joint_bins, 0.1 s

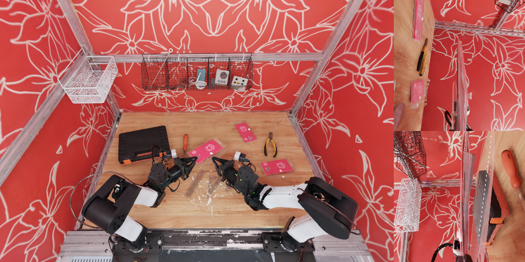R joints 48 87 26 54 10 92, 293 -18 161, 78 61 -11, -9 -6 -99, 1. L joints -27 89 17 70 25 -94, 295 72 156, 62 -79 -2, 9 4 100, 8. Camera -133 58 875, 64 0 -77, 0 -100 -1

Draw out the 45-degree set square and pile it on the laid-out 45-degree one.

131 109 117 117 131 128 0 128 129 128 129 129 128 9
